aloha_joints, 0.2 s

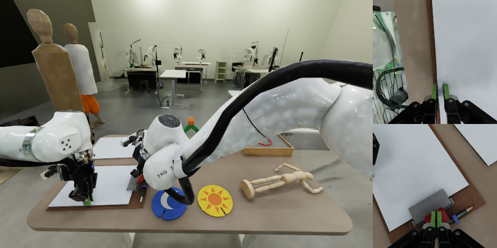R joints 47 22 10 -114 -1 164 -5, 386 207 60, 23 44 -87, 90 -44 1, 0. L joints -5 -29 0 -163 -3 122 -96, 278 374 26, -21 -1 -98, 98 6 -21, 9. Camera -87 5 555, 89 0 -46, 1 -100 1
[-0.093, -0.510, -0.003, -2.850, -0.051, 2.125, -1.678, 0.11, 0.816, 0.380, 0.179, -1.983, -0.022, 2.868, -0.091, 0.00]

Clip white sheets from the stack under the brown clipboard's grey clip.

[-0.093, -0.510, -0.004, -2.850, -0.050, 2.125, -1.670, 0.26, 0.804, 0.323, 0.189, -1.975, -0.004, 2.797, -0.087, 0.00]
